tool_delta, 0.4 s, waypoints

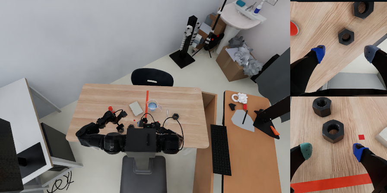R -88 1246 374, -81 57 15, 18 0 98, 77. L -234 1170 384, 13 99 2, 61 -6 -79, 76. Camera 1292, -2 88 47, 100 2 0

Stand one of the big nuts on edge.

R503500556501500499499 L500500500500500500501
